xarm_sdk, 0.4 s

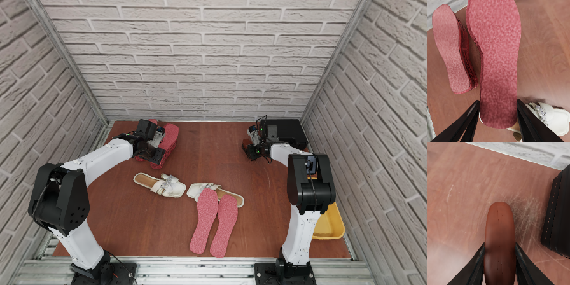R 511 -253 51, 58 23 -78, 37 -93 0, 43. L 437 201 108, 46 1 -89, -34 -92 -19, 56. Camera -52 -57 802, 63 -1 -78, 0 -100 1
right.set_servo_cartesian([511.0, -252.5, 51.3, -180.0, -38.3, 21.6])
right.set_gripper_position(389)
left.set_servo_cartesian([437.1, 201.4, 107.7, -167.9, -24.8, -25.3])
left.set_gripper_position(515)

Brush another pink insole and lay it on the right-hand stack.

right.set_servo_cartesian([511.0, -252.3, 51.2, -179.9, -38.3, 21.6])
right.set_gripper_position(258)
left.set_servo_cartesian([452.9, 205.5, 101.9, -166.7, -27.6, -22.9])
left.set_gripper_position(418)
